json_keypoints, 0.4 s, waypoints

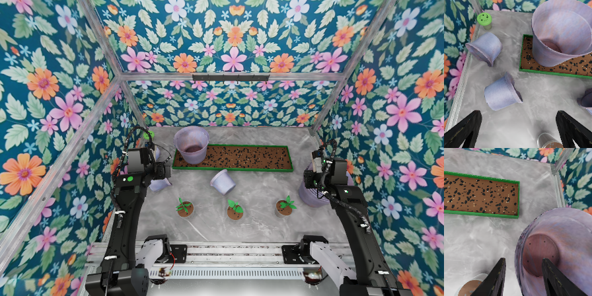R 273 -328 222, 69 -11 -71, 0 -99 15, 46. L 293 336 240, 68 6 -73, 9 -100 0, 90. Camera -107 58 890, 62 0 -79, 0 -100 0
{"right": {"points": [189.8, -315.7, 308.1, 272.8, -296.0, 217.6, 272.9, -360.9, 227.3]}, "left": {"points": [211.5, 328.6, 328.3, 297.7, 281.2, 240.3, 288.0, 390.8, 240.5]}}

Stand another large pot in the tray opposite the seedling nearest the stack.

{"right": {"points": [194.6, -319.4, 293.2, 277.7, -297.2, 203.4, 279.2, -362.2, 212.7]}, "left": {"points": [211.3, 328.3, 332.6, 299.3, 280.2, 246.7, 290.0, 390.2, 246.5]}}
